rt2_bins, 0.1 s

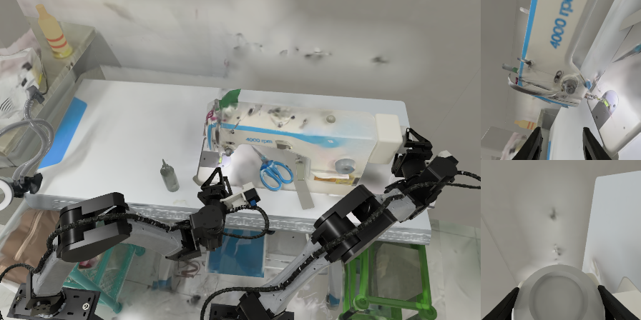R 483 -631 138, 99 5 -11, -11 0 -99, 74. L 338 -137 108, 100 0 -1, -1 -36 -93, 42. Camera -164 -241 931, 56 6 -83, 10 -99 0

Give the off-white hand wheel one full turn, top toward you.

0 128 128 128 129 129 128 83 128 128 128 128 128 128 140
